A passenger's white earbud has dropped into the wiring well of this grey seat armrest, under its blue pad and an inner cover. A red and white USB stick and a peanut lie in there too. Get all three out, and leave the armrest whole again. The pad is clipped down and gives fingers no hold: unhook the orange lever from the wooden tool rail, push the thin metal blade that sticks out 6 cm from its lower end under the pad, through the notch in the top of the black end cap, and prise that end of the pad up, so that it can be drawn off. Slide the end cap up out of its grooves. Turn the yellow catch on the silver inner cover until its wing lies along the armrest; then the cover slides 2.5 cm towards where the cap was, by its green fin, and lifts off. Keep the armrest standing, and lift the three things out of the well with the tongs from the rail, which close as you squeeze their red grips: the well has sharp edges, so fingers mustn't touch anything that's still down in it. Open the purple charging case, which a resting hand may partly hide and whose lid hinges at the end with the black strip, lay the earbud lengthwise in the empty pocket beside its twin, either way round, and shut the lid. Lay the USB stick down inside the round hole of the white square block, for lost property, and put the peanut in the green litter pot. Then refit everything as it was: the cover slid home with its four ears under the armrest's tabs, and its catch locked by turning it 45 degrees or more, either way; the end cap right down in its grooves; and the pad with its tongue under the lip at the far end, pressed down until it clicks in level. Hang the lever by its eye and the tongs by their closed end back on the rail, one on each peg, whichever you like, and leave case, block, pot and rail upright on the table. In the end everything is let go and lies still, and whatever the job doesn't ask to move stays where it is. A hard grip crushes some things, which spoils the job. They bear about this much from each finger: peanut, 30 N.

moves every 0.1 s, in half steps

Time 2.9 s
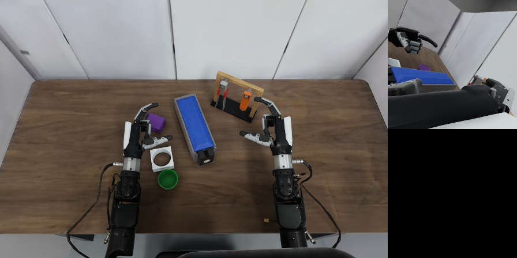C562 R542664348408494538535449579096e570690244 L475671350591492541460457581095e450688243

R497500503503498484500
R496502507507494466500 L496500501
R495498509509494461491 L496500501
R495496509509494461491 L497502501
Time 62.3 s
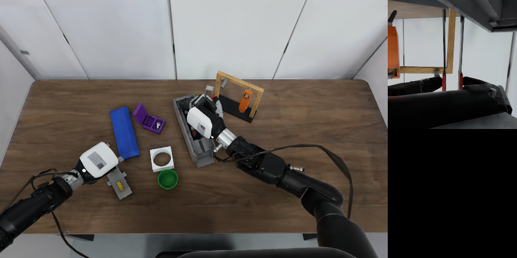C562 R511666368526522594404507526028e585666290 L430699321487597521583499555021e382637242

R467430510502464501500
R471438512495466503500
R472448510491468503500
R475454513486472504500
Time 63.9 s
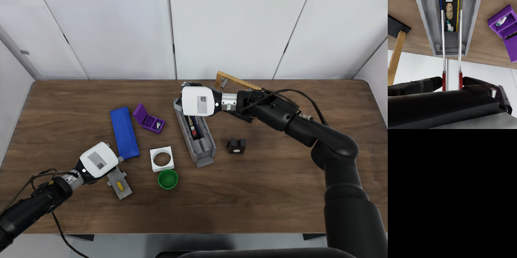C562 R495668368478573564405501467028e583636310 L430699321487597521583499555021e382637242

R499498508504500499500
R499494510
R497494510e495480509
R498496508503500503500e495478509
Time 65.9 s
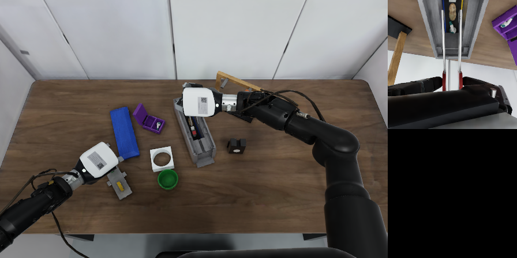C562 R496670370478573565405501468028e582634312 L430699321487597521583499555021e382637242

hold
hold
hold
hold
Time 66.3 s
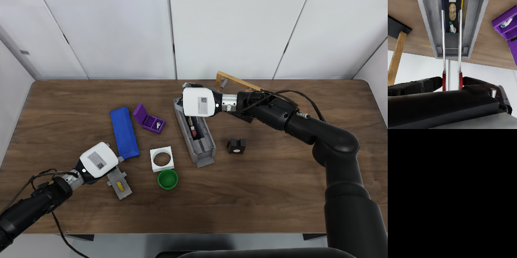C562 R496670370478573565405501468028e582634312 L430699321487597521583499555021e382637242

hold
hold
hold
hold
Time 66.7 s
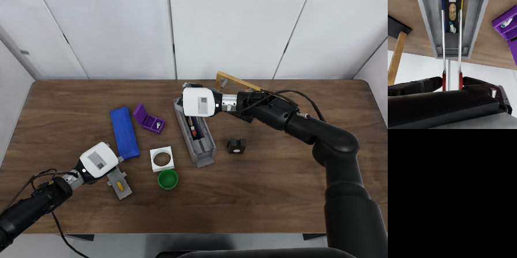C562 R496670370478573565405501468028e582634312 L430699321487597521583499555022e382637242

hold
hold
hold
hold
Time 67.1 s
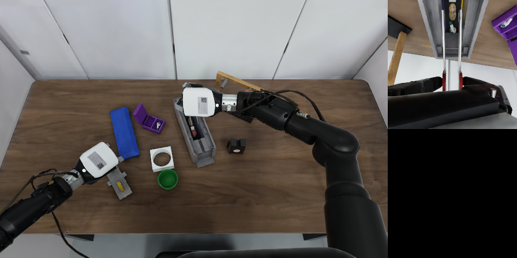C562 R496670370478573565405501468028e582634312 L430699321487597521583499555022e382637242

hold
hold
hold
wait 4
R505508491509500505505
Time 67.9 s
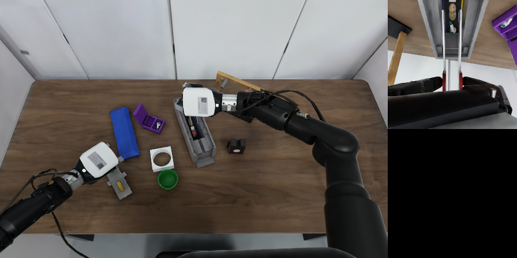C562 R496669370478571566405500468028e582635311 L430699321487597521583499555022e382637242

R509516480520502511505
R512530468522502511507
R516544463520502511506
R510554470513502506500
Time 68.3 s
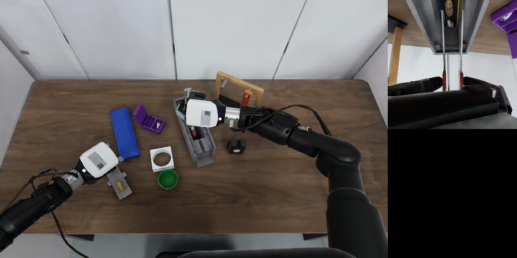C562 R497671366473557577405498468029e586642307 L430699321487597521583499555022e382637242

R505564472503502503500
R504554482
R502542486
R502528492e496528486
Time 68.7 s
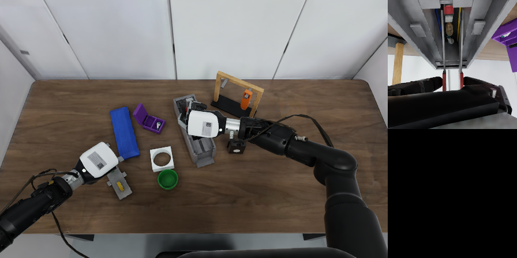C562 R498679363473556578405497469029e586648304 L430699321487597521583499555022e382637242

R502520494e496526486
R501516496498500499468
R501512496498500499468
R501510496499498497484
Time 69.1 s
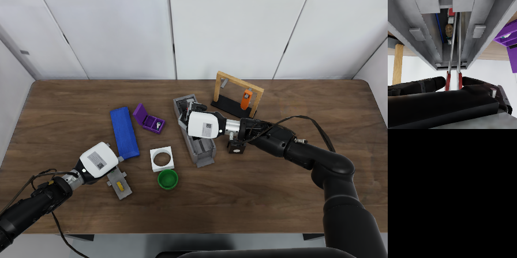C562 R498680363472556578405496469022e586650303 L430699321487597521583499555022e382637242

R501512496499498497484
R501510498499500497484
R501494503
R502476507499500496490
